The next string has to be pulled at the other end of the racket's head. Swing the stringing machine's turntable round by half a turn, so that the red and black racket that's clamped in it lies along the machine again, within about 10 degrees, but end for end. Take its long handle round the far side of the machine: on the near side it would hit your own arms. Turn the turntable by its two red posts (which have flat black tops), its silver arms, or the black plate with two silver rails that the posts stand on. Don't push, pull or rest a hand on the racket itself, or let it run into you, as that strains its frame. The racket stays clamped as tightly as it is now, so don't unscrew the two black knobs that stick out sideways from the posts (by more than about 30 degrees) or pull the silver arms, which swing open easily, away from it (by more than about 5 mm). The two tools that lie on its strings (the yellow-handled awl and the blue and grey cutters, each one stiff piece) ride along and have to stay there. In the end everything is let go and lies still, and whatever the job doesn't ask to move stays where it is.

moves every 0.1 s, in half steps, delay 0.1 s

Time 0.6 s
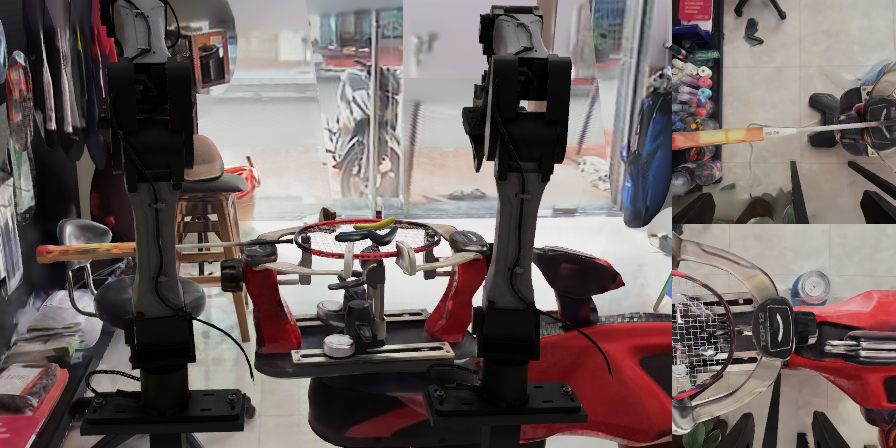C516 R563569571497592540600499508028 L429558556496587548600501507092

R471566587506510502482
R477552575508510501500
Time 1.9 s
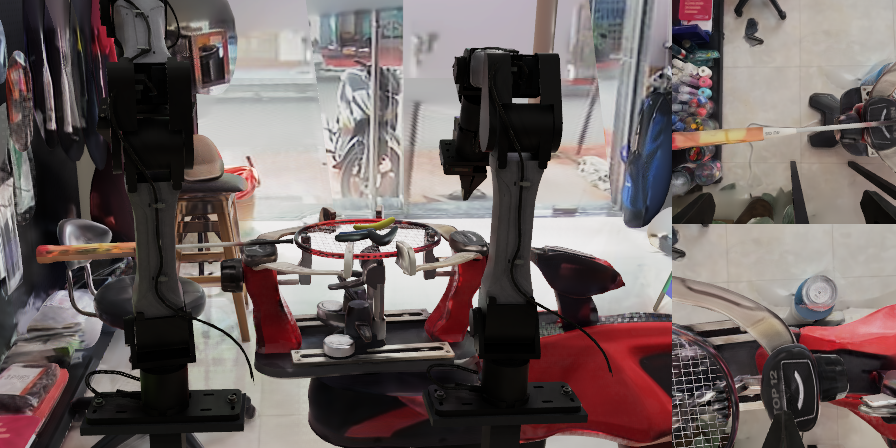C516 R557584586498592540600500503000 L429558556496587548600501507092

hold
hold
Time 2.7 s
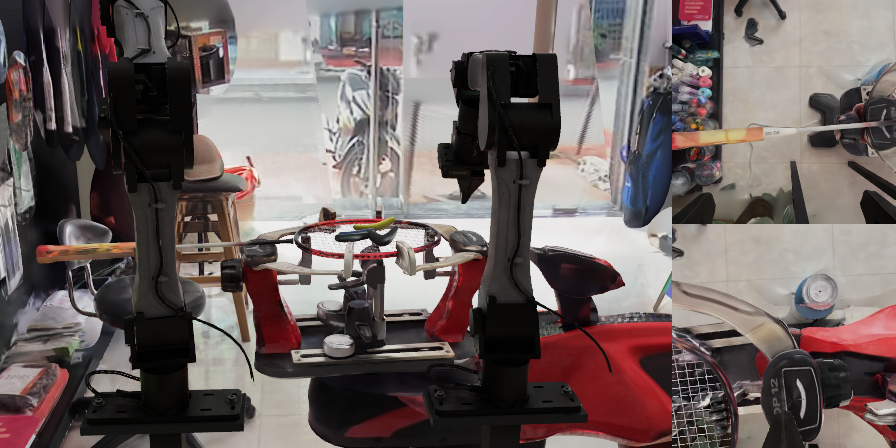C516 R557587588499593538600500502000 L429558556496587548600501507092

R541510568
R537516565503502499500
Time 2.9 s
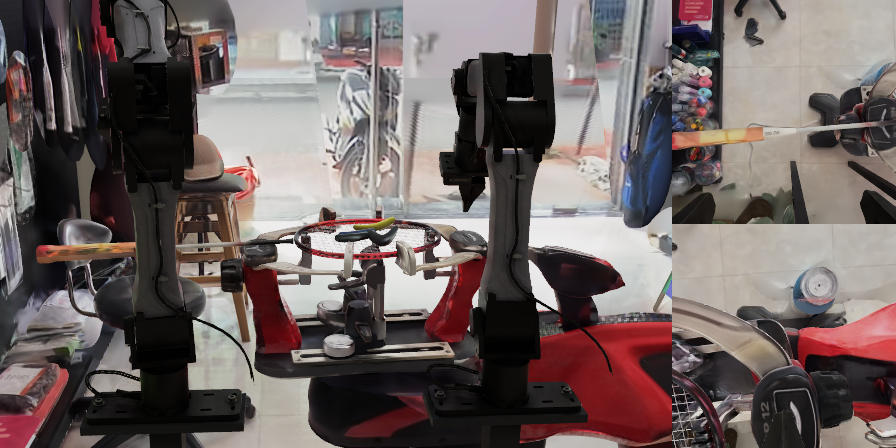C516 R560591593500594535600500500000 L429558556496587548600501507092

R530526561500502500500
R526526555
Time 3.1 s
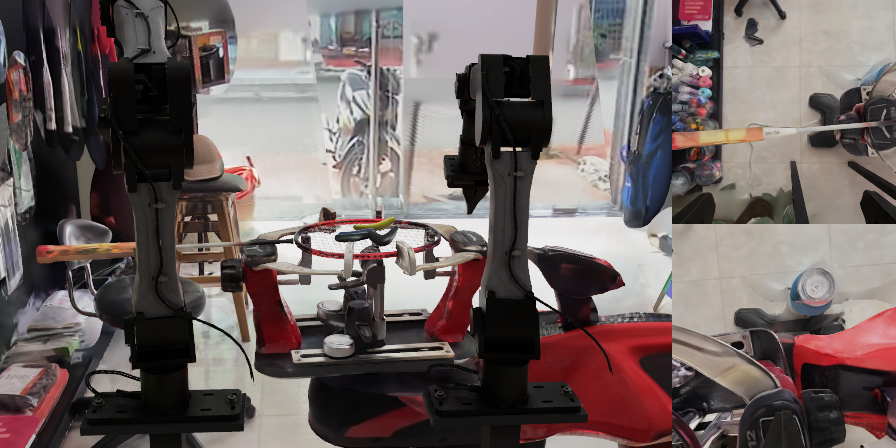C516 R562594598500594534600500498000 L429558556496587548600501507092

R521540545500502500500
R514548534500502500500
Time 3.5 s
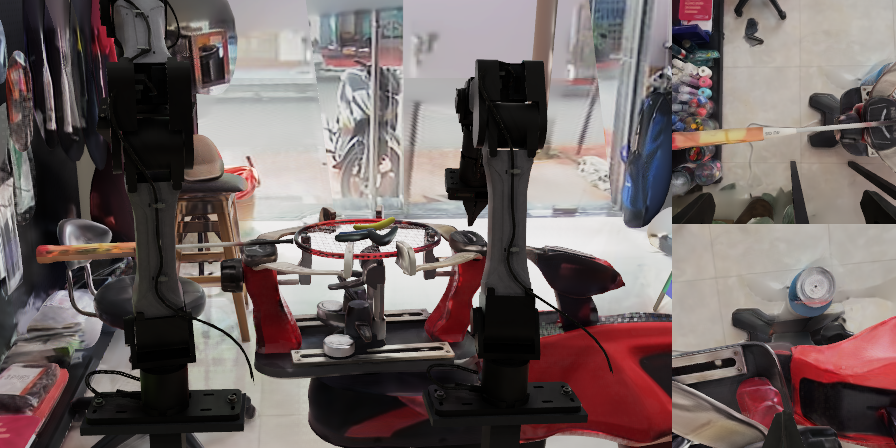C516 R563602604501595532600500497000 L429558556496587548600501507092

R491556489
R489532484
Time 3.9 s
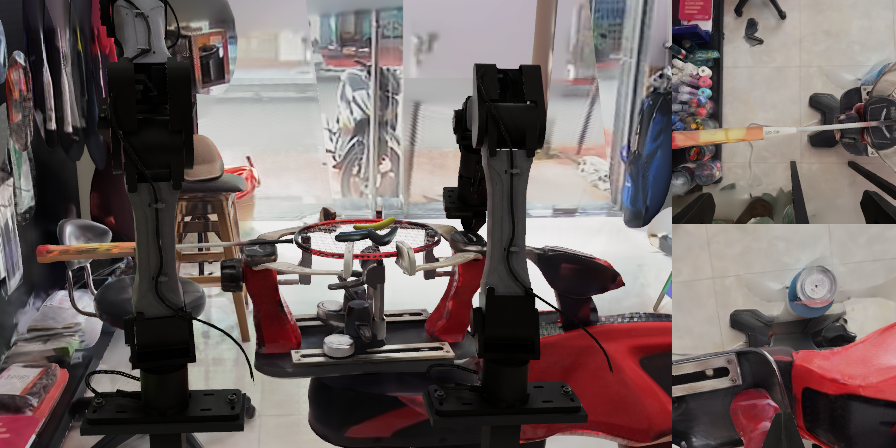C516 R563610604502594533600500497000 L429558556496587548600501507092

R503498427493500502500
R505498409489500503500
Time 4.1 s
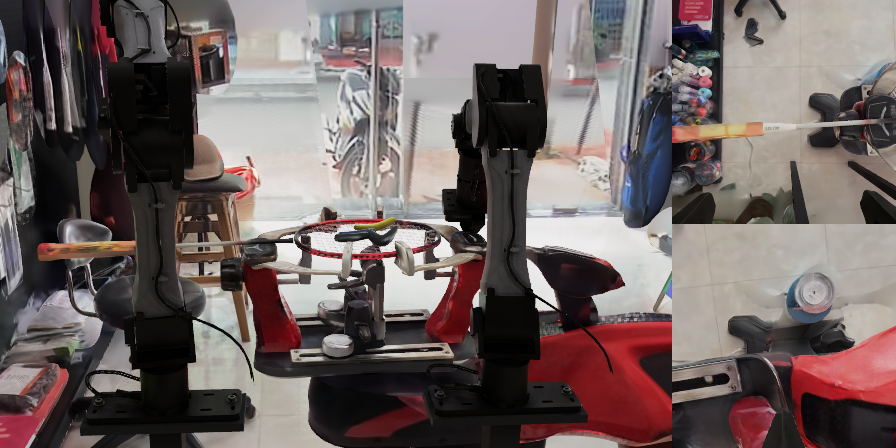C516 R563610604503593536600498496000 L429558556496587548600501507092

R505500396488498504500
R504504387485498506500
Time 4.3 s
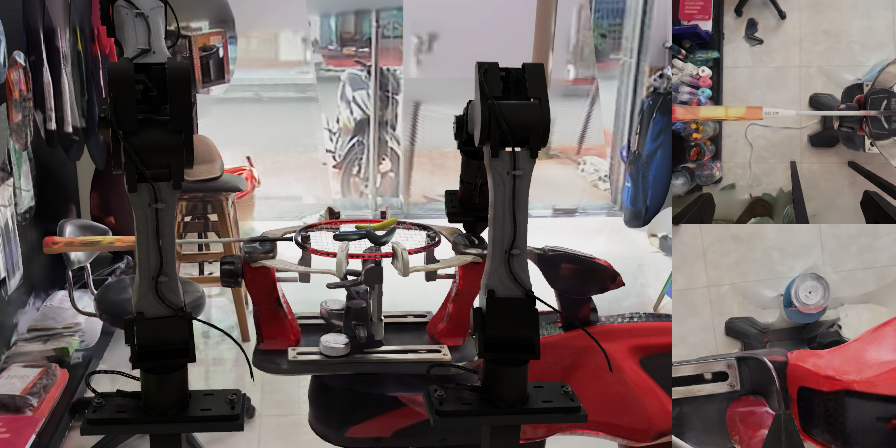C516 R564609599505593538600497495000 L429558556496587548600501507092

R500506380485496508500
R497508375485494508500
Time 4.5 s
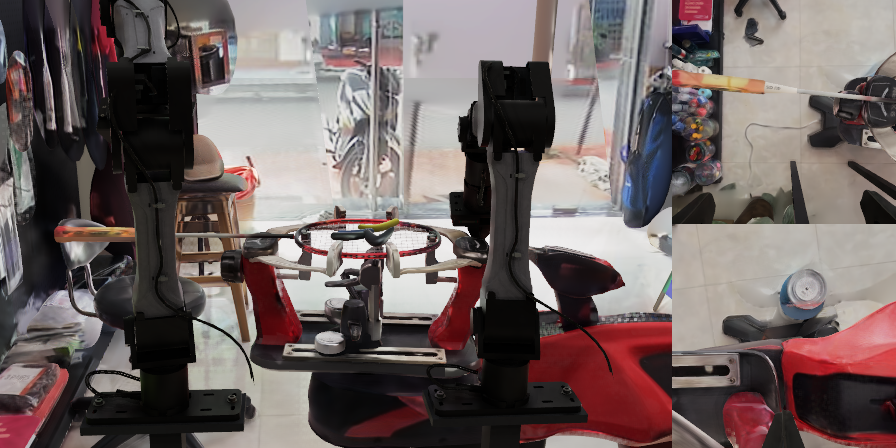C516 R566609593506592538600496493000 L429558556496587548600501507092

R490508402485492508500
R486508401485490508500
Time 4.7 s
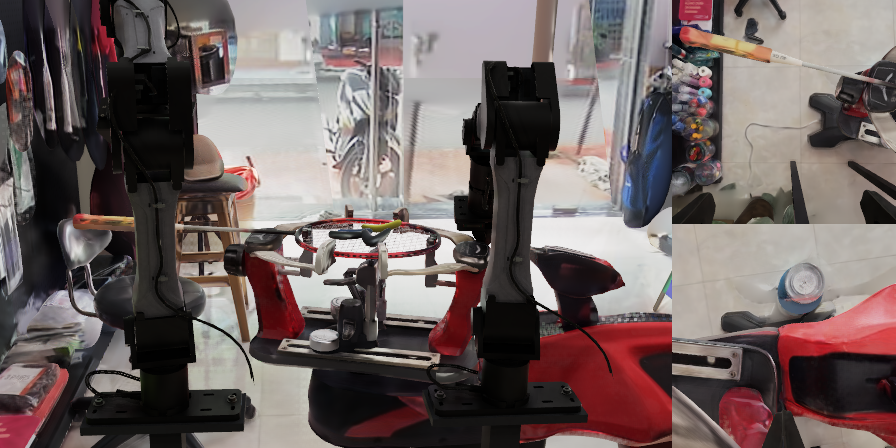C516 R567609586507593537600496492000 L429558556496587548600501507092

R483508398485490508500
R482504414489492509500
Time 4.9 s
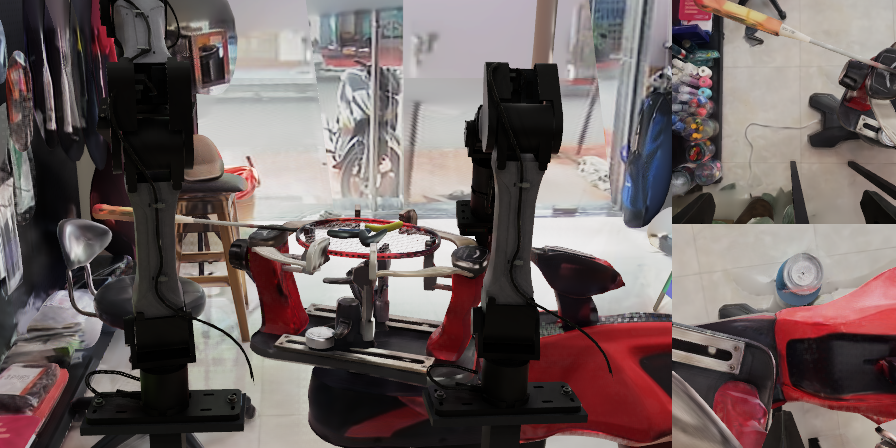C516 R567609581507593536600495492000 L429558556496587548600501507092

R477506404488490511500
R473506396487488508500
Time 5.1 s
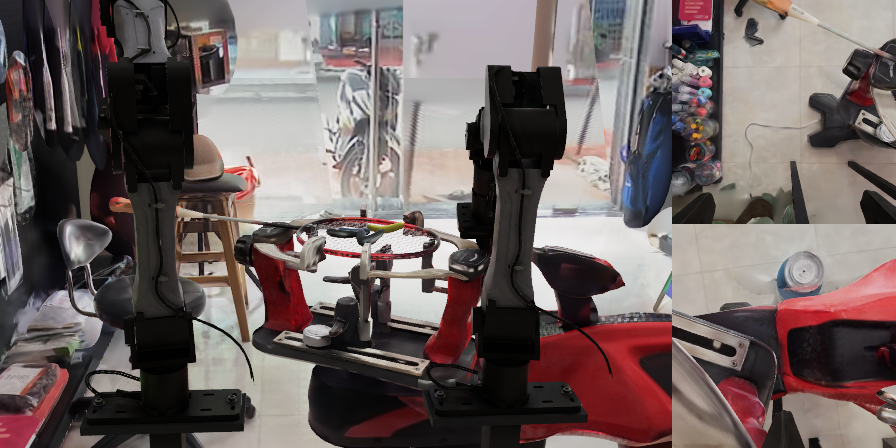C516 R566609576506593536600496493000 L429558556496587548600501507092

R475506410489490509500
R469508403487486508500
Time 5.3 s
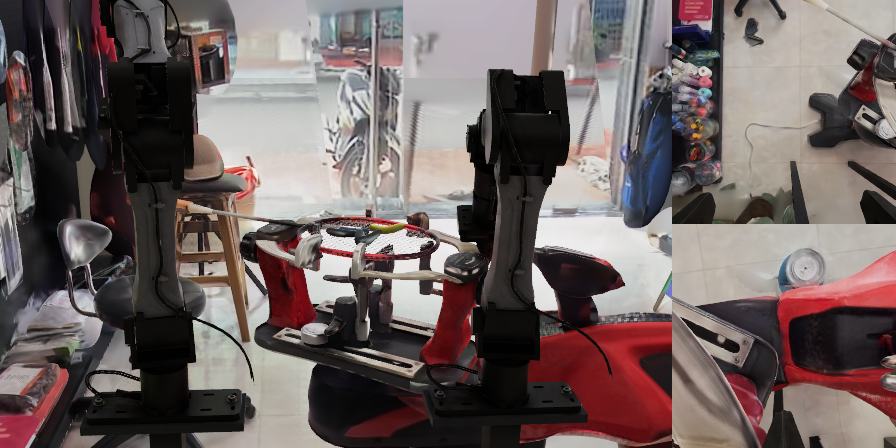C516 R565608571506593537600497493000 L429558556496587548600501507092

R462510397485484508500
R464508410487484506500
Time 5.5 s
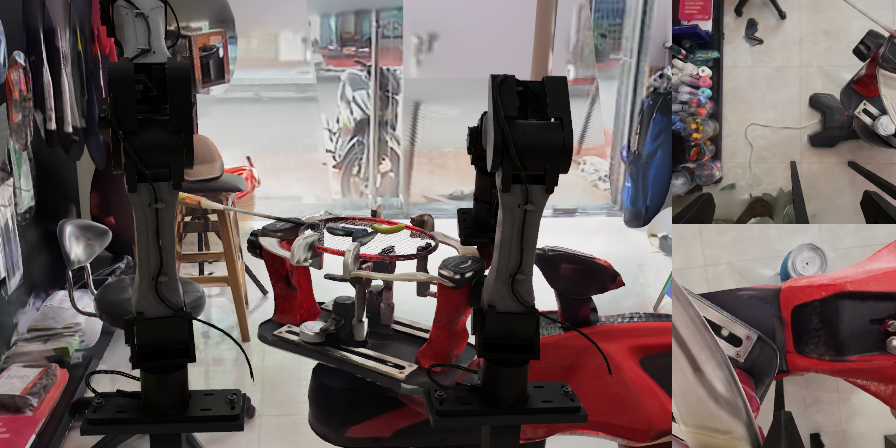C516 R564609566505593537600497494000 L429558556496587548600501507092

R454508403485482506500
R444510401485478508500
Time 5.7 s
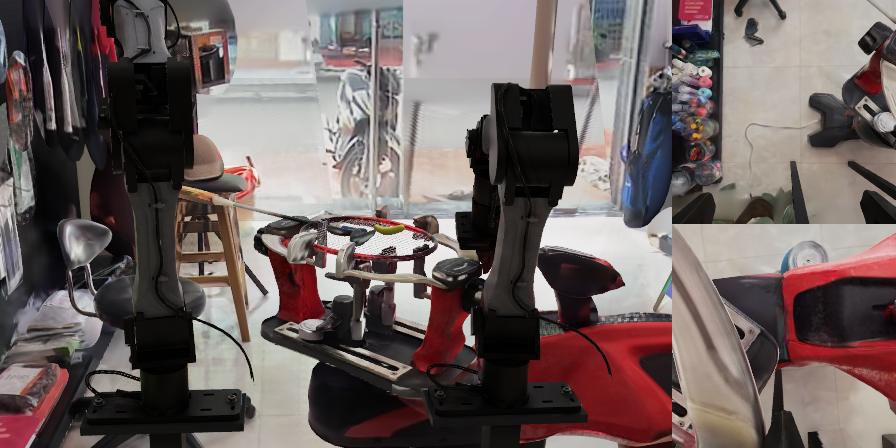C516 R563608561505593537600496496000 L429558556496587548600501507092

R450510416487480508500
R438510414487478513500
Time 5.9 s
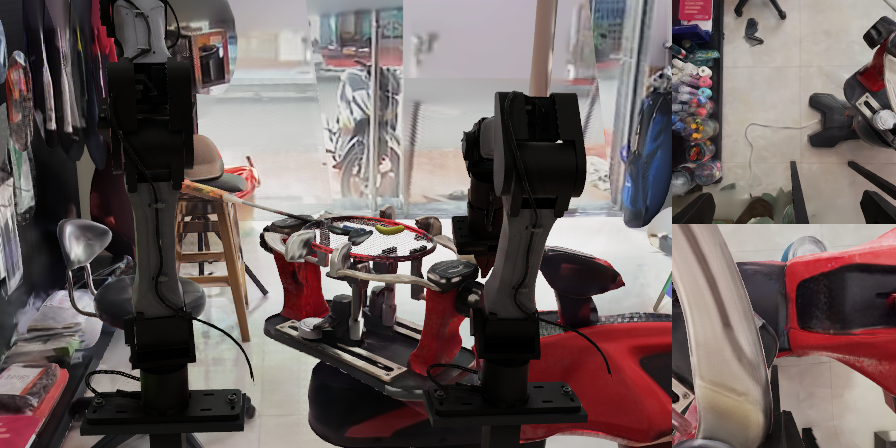C516 R561608555506593537600493500000 L429558556496587548600501507092

R430510412487478515500
R435510424487480515500
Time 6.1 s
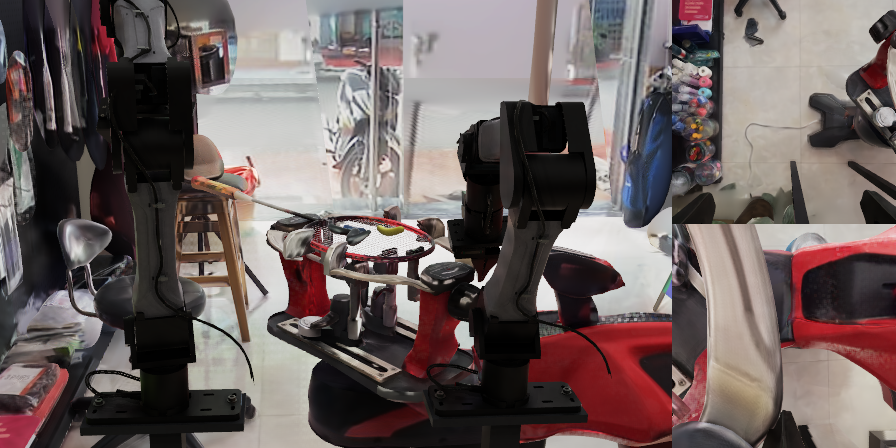C516 R559608551507593536600492503000 L429558556496587548600501507092

R426508425488478517500
R416508428487476519500
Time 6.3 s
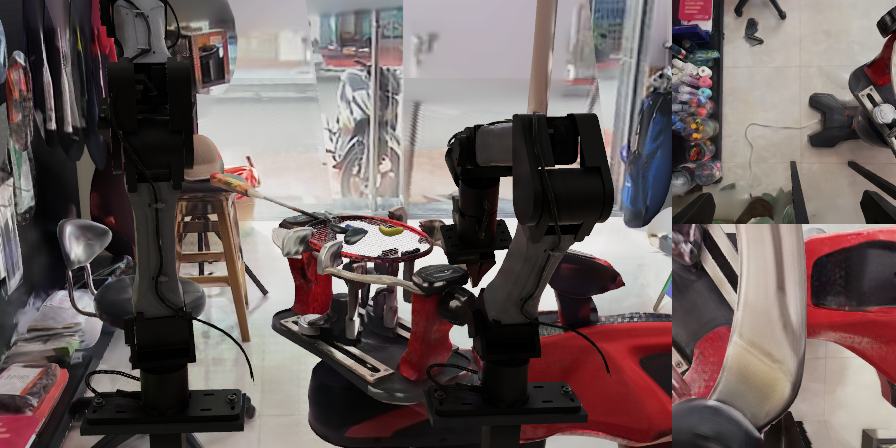C516 R556608546506594535599491508000 L429558556496587548600501507092

R428508443492480518500
R420504448493480521500
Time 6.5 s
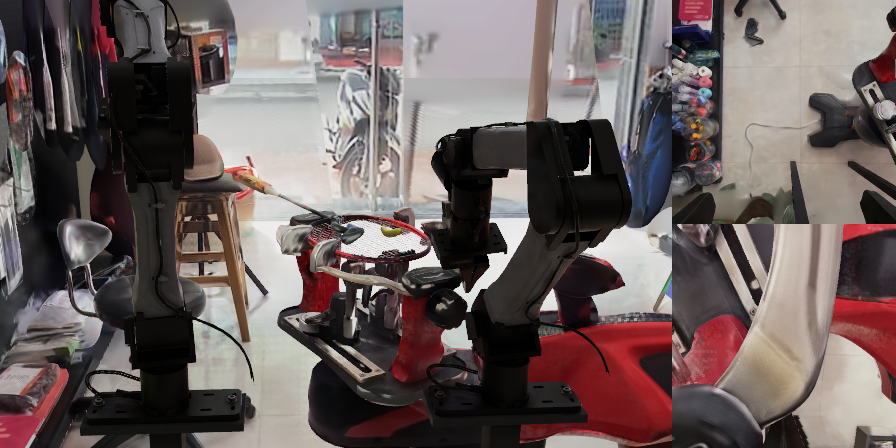C516 R552609541505594533599490514000 L429558556496587548600501507092

R415502453496480520500
R408498455498478518500
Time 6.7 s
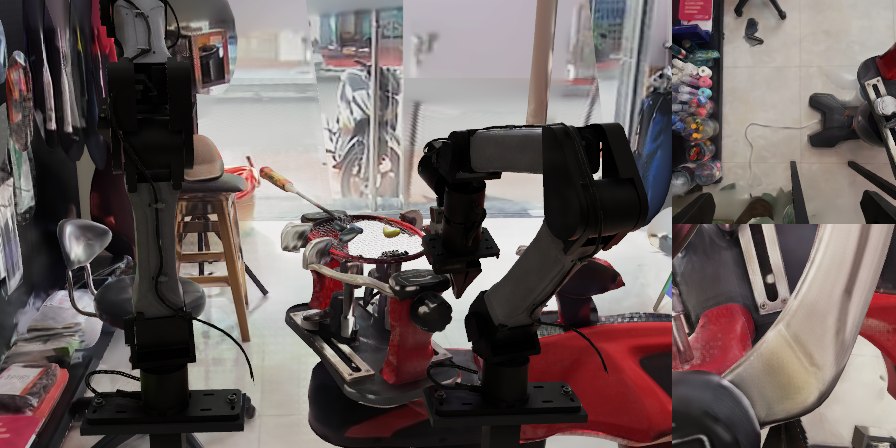C516 R547610536503595531598491520000 L429558556496587548600501507092

R402496459500478519500
R399496469500480519500
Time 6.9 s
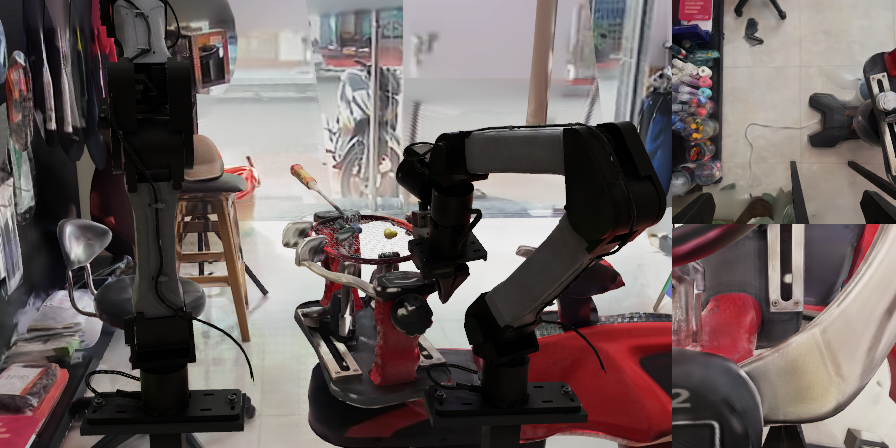C516 R541610532499595530595492529000 L429558556496587548600501507092

R401494476501482517500
R402492484500484513500
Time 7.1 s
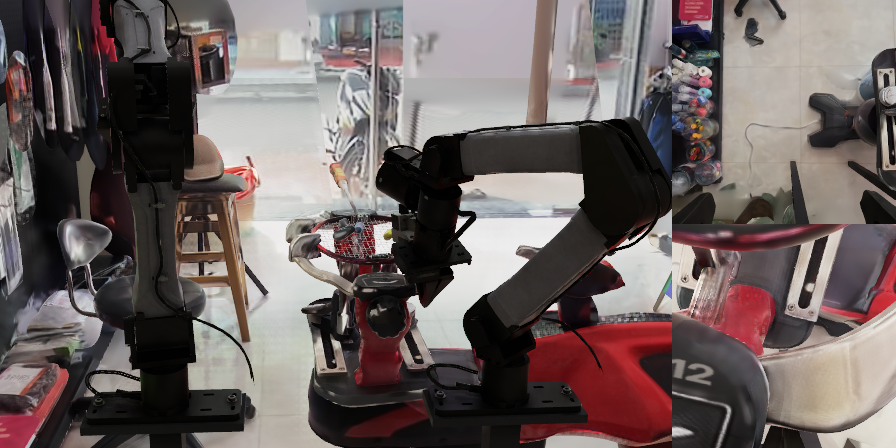C516 R533610529494595529593495537000 L429558556496587548600501507092

R402486491502484513500
R423478502504490514500
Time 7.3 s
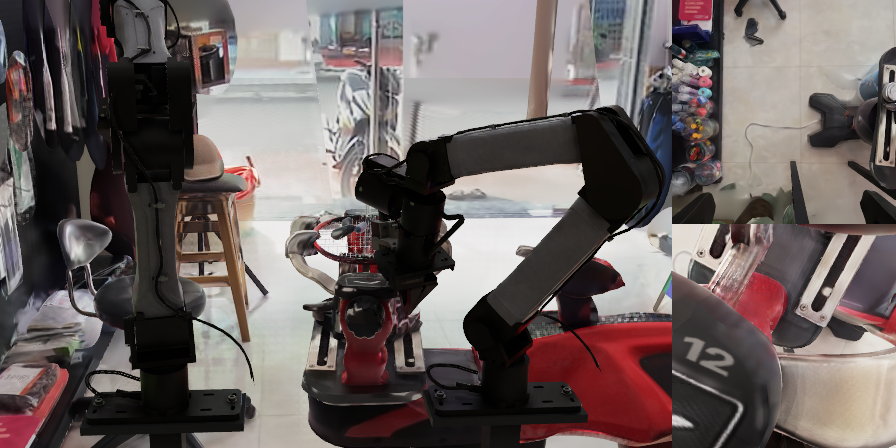C516 R527612526492596527590495544000 L429558556496587548600501507092

R419476509506488515500
R411474513506484513500
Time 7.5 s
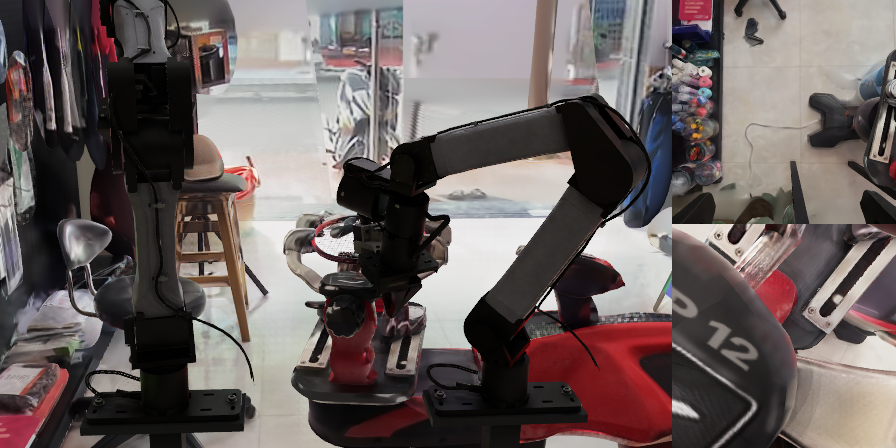C516 R521613525491596525588496548000 L429558556496587548600501507092

R424474515506486513500
R413472522508484515500
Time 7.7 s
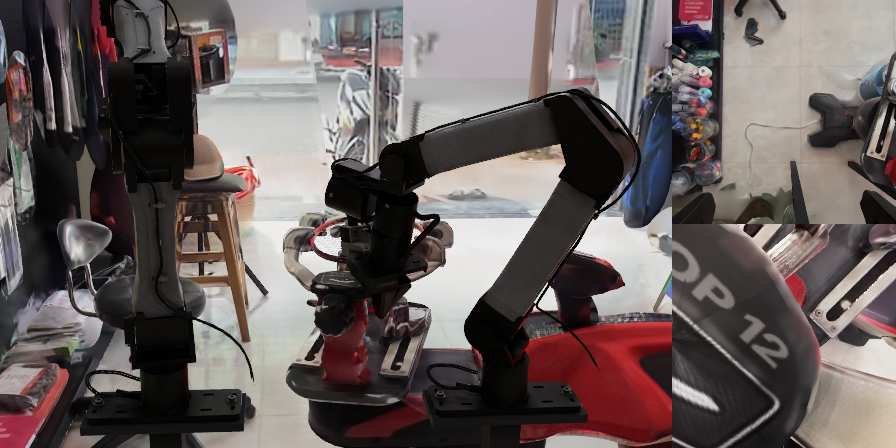C516 R517613524491597523585496552000 L429558556496587548600501507092

R404470529510482516500
R412470532510484514500
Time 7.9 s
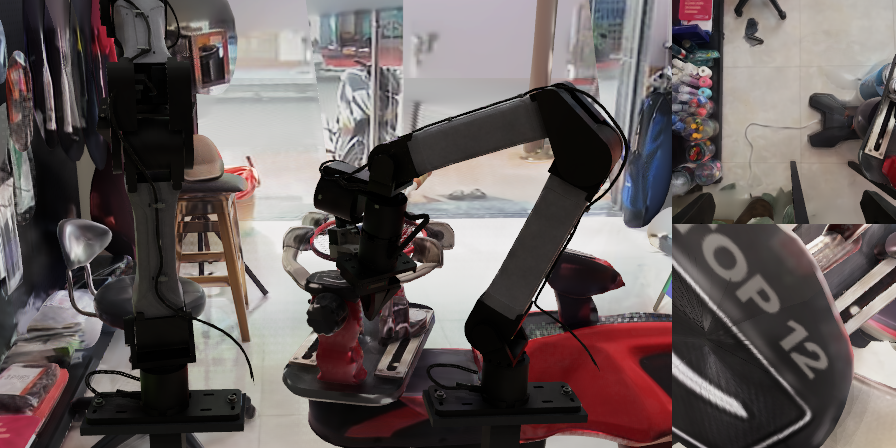C516 R513613524490597522584496555000 L429558556496587548600501507092

R398470540511480518500
R394468547513476519500
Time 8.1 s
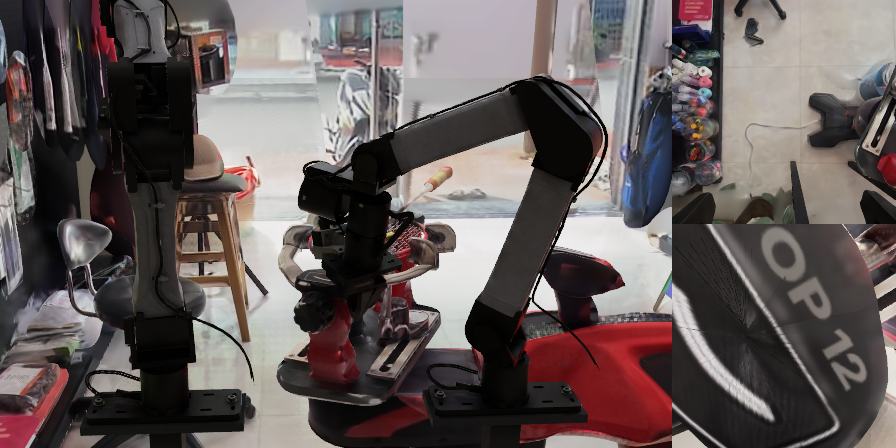C516 R508613524490597520581497558000 L429558556496587548600501507092

R410470544511480516500
R405470553513478517500
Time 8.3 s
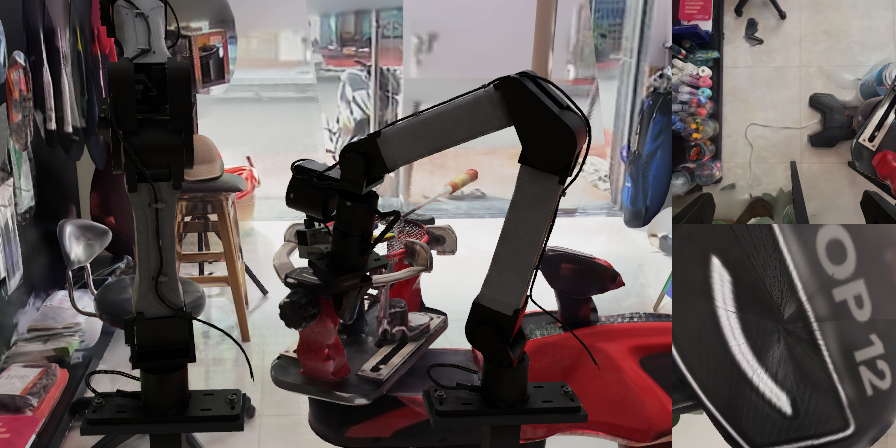C516 R502613525487597518578498562000 L429558556496587548600501507092

R403470558514478515500
R422472552511480510500
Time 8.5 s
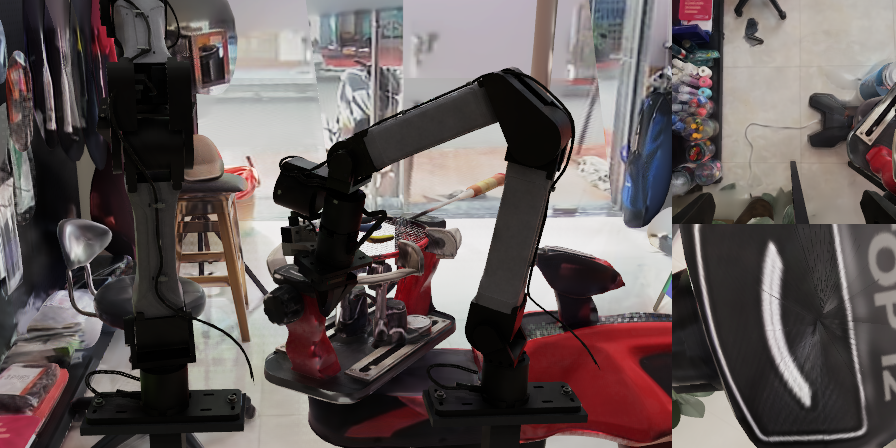C516 R496613528485597519575499566000 L429558556496587548600501507092

R419472560511480512500
R417472565509480511500
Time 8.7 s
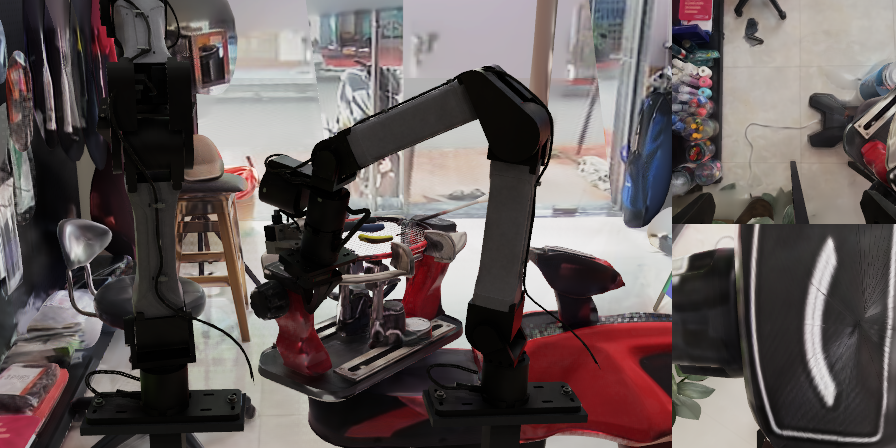C516 R490613531483597519572499569000 L429558556496587548600501507092

R436476555506482508500
R434478560505482510500
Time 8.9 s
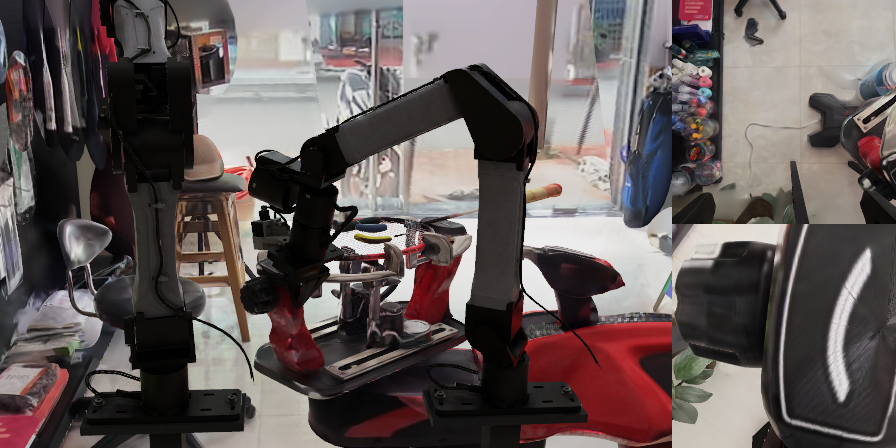C516 R485613534482596520569498572000 L429558556496587548600501507092

R434478565503480509500
R433482568502480507500
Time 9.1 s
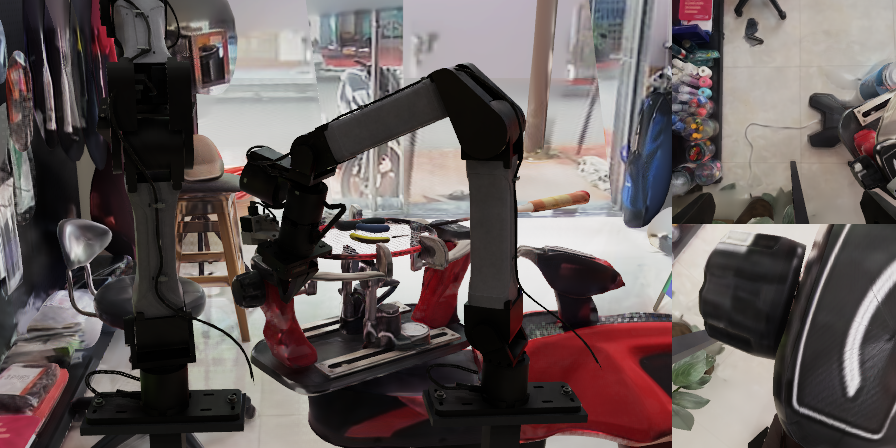C516 R481612538480596520567498574000 L429558556496587548600501507092

R436484574502480507500
R450484574503484505500
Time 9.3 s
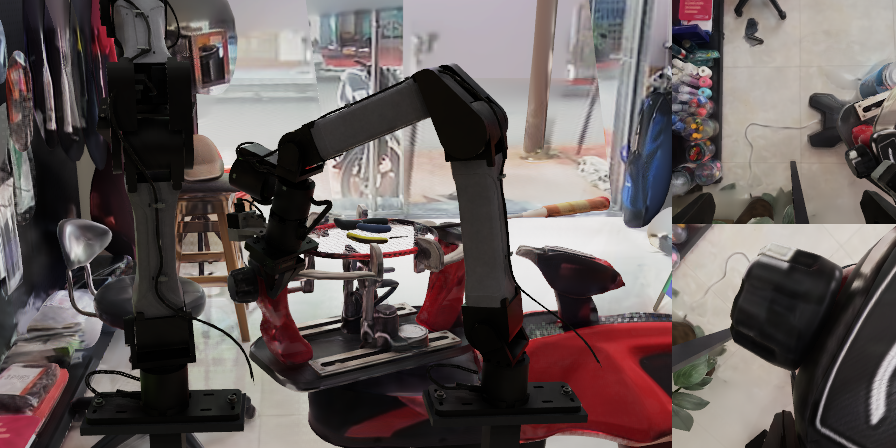C516 R475612542478596519564500577000 L429558556496587548600501507092

R460484577503486503500
R474488573504490501500
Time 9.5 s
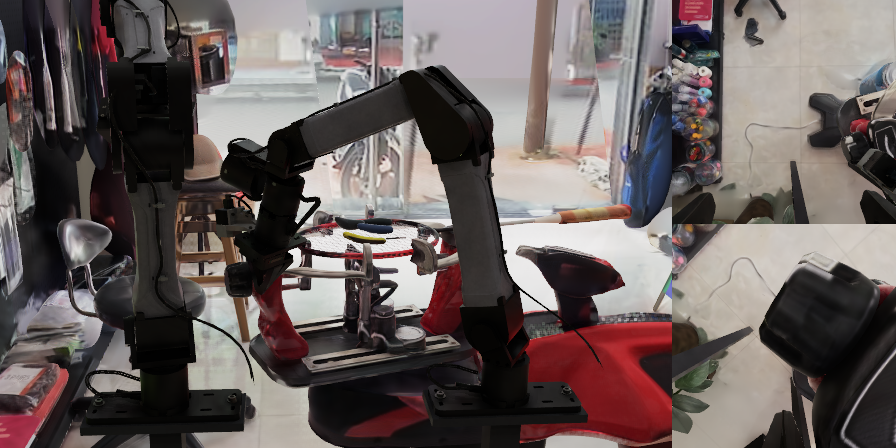C516 R470611547475595518561501579000 L429558556496587548600501507092

R485490571503492499500
R498494563502494494500
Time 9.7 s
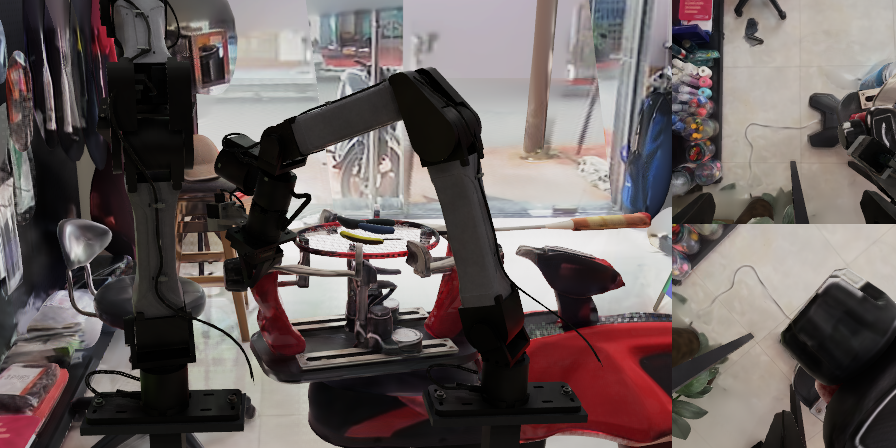C516 R466611551473595518560502580000 L429558556496587548600501507092

R504496558500496494500
R511500542499496491500
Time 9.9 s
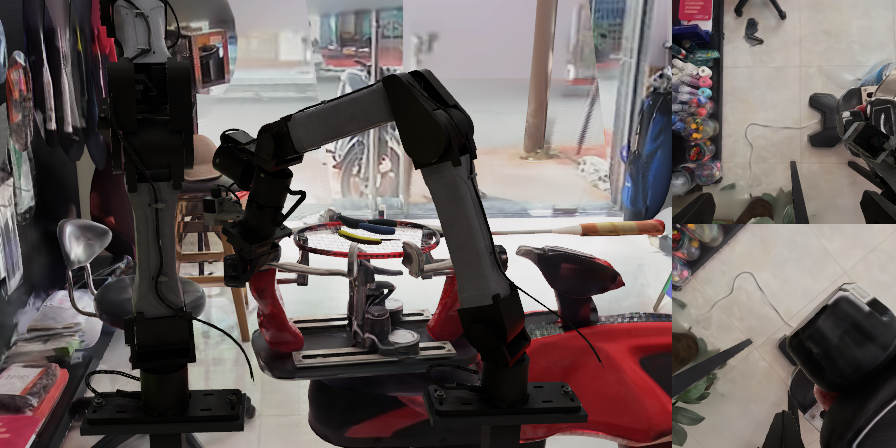C516 R464610556472594519560502580000 L429558556496587548600501507092

R513502530497494491500
R515502520497494491500
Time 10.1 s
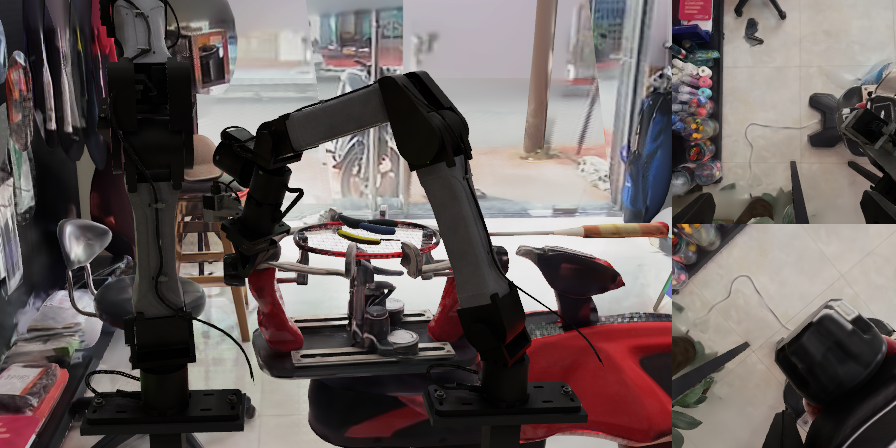C516 R463610559472594520559501580000 L429558556496587548600501507092

R515502520496496492500
R517498512497498495500
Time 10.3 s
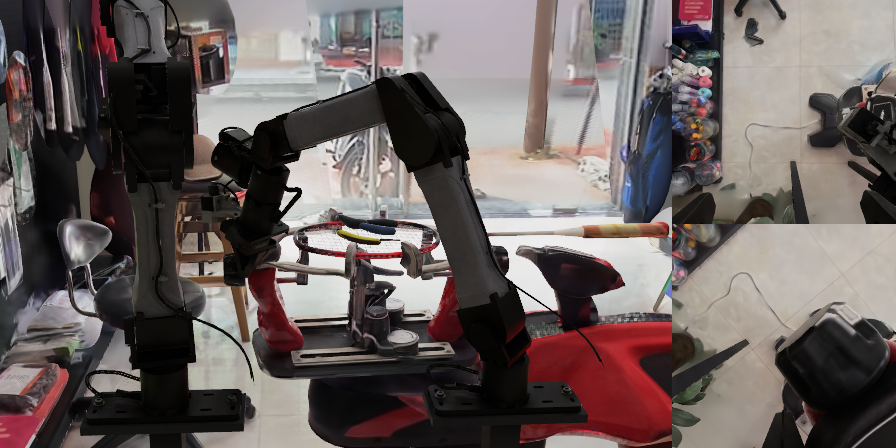C516 R463610559473594519558501581000 L429558556496587548600501507092

R518494504
R510482495
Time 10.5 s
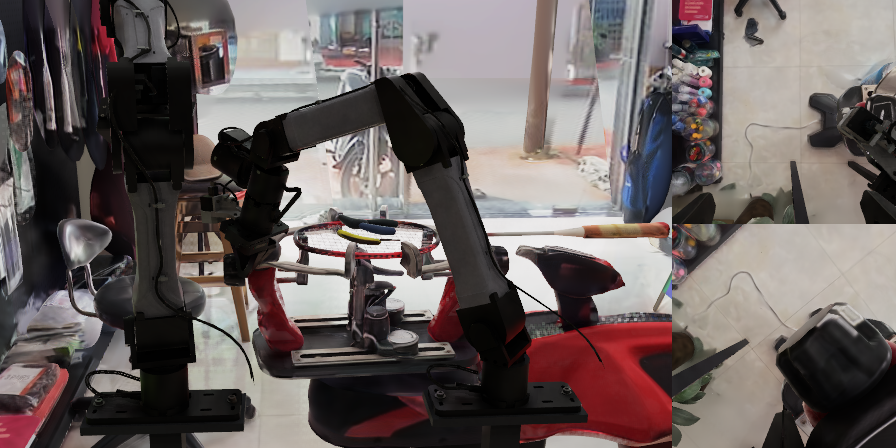C516 R463610559473594519558501581000 L429558556496587548600501507092

R500470487
R496440480
R492416479501500498500
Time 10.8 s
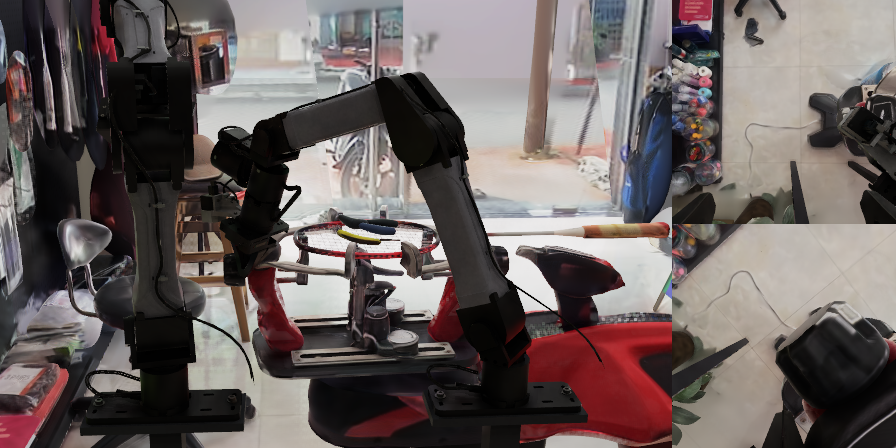C516 R463609559473594519558500581000 L429558556496587548600501507092

R497398476502500501525
R510394476502500501525
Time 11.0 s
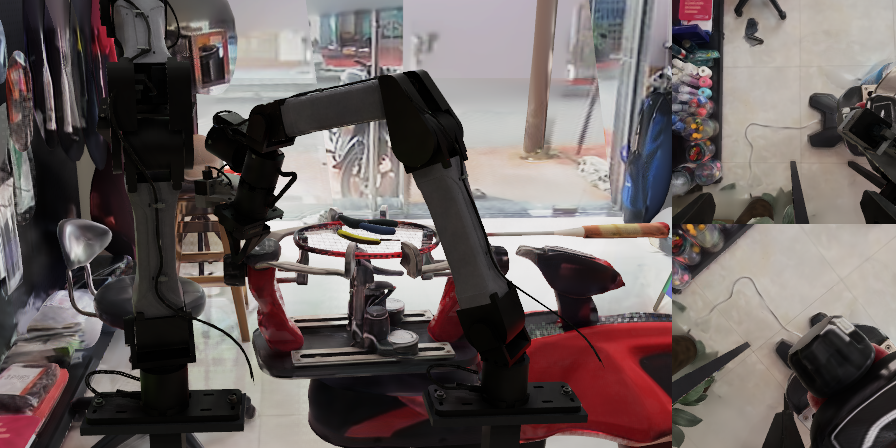C516 R460602558471593520558500582004 L429558556496587548600501507092

R520390479501502503540
R523384480505502504540
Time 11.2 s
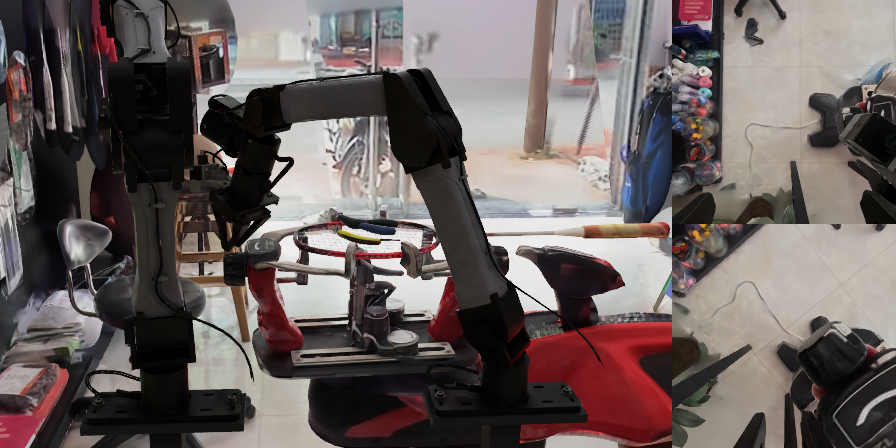C516 R459595557470593521558500582030 L429558556496587548600501507092

R524390478504502506540
R524396478506500506536
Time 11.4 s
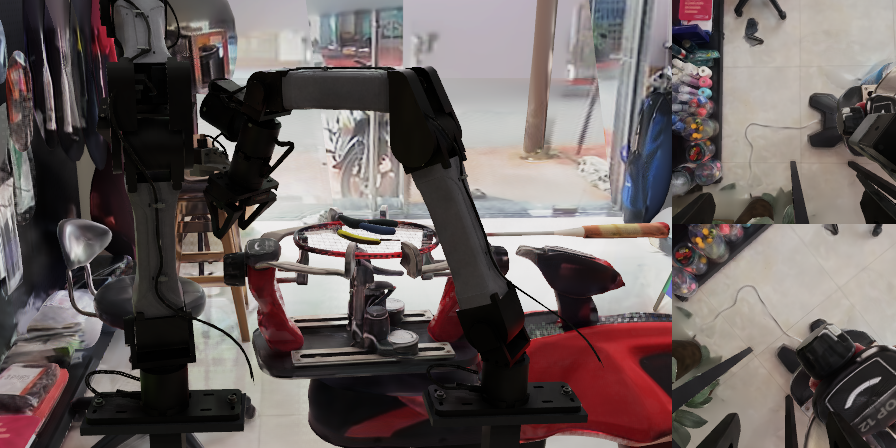C516 R458589557468592522558500581062 L429558556496587548600501507092

R526414479504500506522
R527426483504500506508
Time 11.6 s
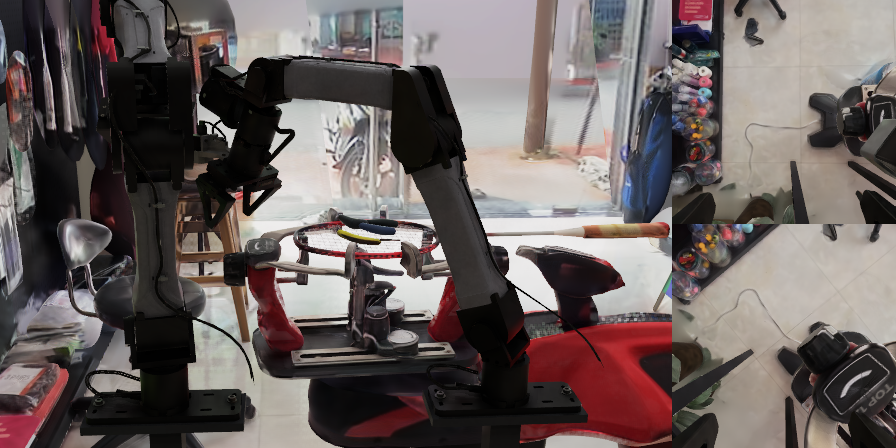C516 R458584556467592523558500582087 L429558556496587548600501507092

R526442485504500506500
R521450488
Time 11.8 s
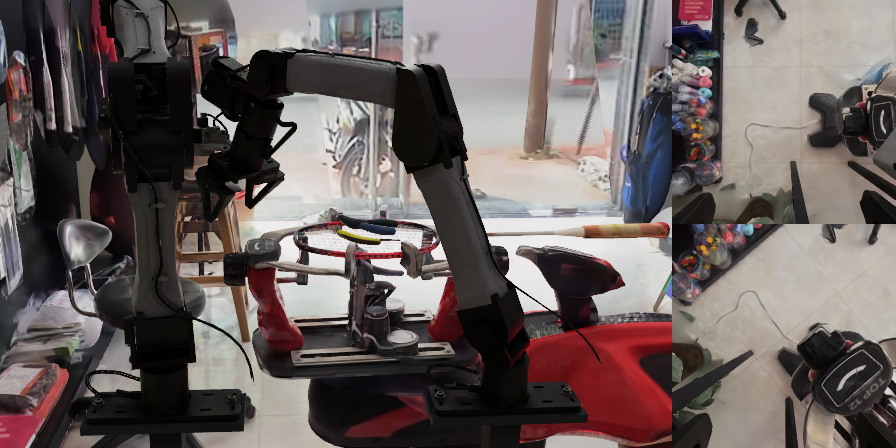C516 R459582556467591524558500582091 L429558556496587548600501507092

R518454489
R518458489
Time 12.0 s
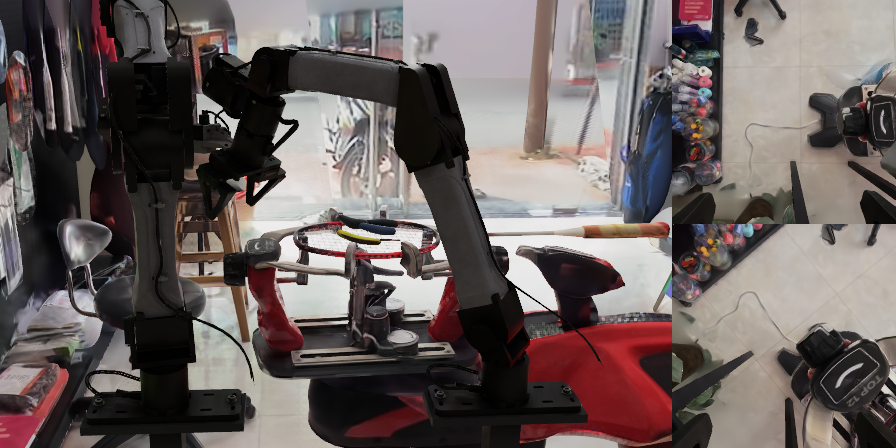C516 R459581556466591524558500582091 L429558556496587548600501507092

R518460489
R518460489
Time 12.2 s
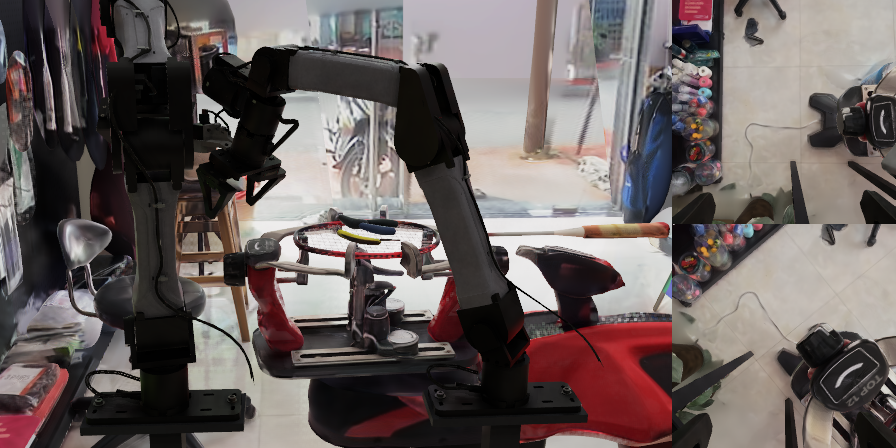C516 R459581556466591524558500582091 L429558556496587548600501507092

R515464492
R510474495
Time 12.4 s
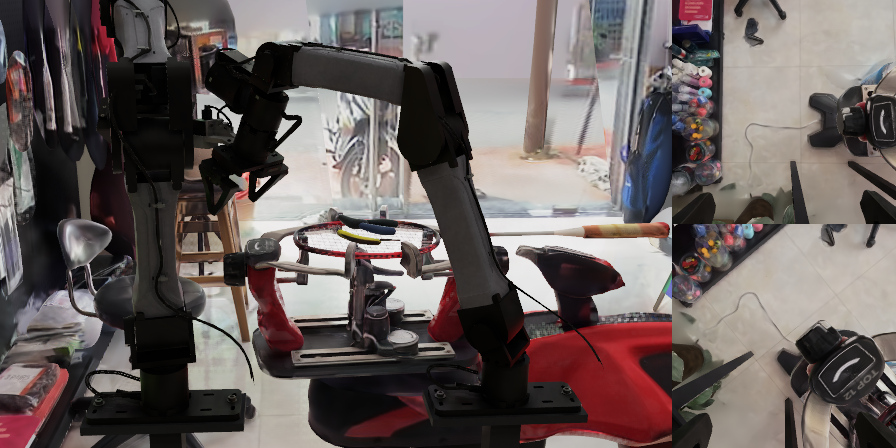C516 R461578555465590525558500582091 L429558556496587548600501507092

R503488499
hold
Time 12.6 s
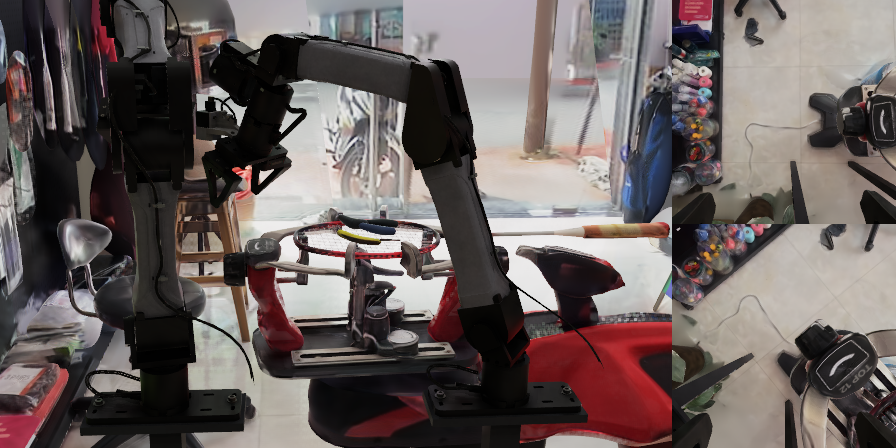C516 R461576554464590526558500582091 L429558556496587548600501507092

hold
R497504501
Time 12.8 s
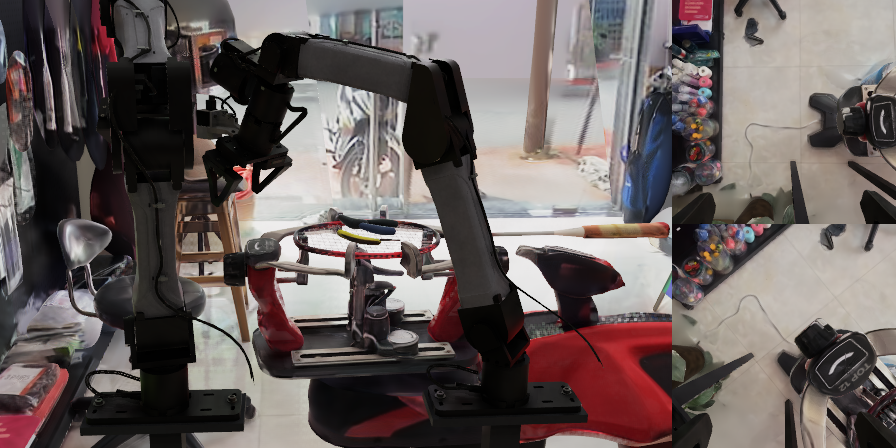C516 R462575554464590525558500582091 L429558556496587548600501507092

R497504503
R497504501
R497504501
R497504501
R497504501
R497504501
R497504501
R497504501
R497504501
R497504501
R497504501
R497504501
R497504501
R497504501
R497504501
R497504501
R497504501
R497504501
hold
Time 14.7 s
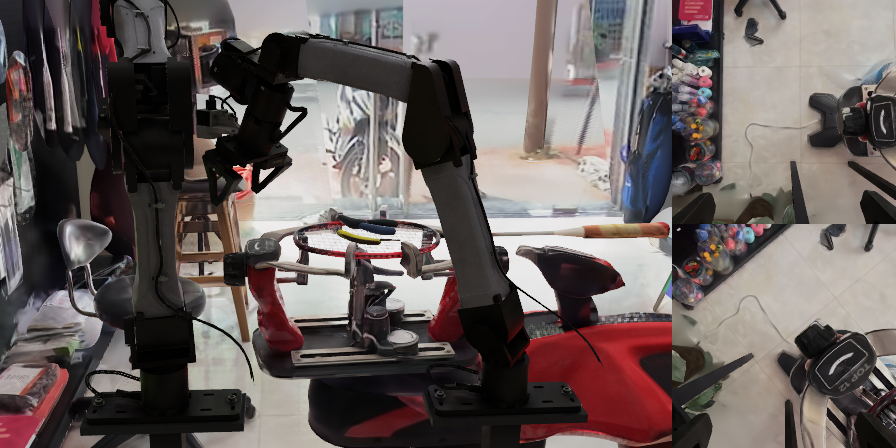C516 R462575554464590526558500582091 L429558556496587548600501507092

hold
R500504500
